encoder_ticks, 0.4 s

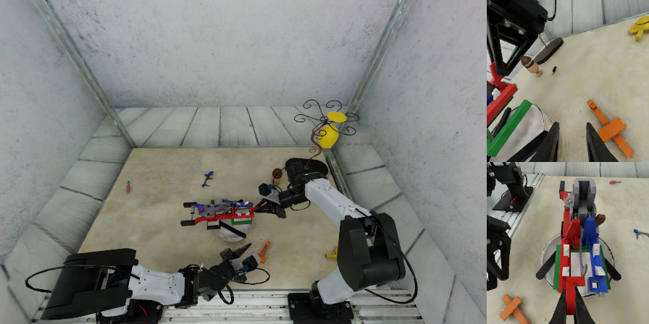R joints 10 93 64 -54 -60 -81, 270 -110 163, -8 86 -50, 100 8 -2, 8. L joints -82 98 28 52 -33 17, 147 -81 108, 65 -71 -26, -74 -51 -44, 23. Camera -55 -55 792, 66 -1 -75, -1 -100 0
2157,3111,2777,1439,1363,1132,8,1120,3167,2368,2641,1674,2242,23

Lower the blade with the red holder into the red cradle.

2159,3113,2776,1442,1365,1133,0,1120,3167,2368,2641,1674,2242,24
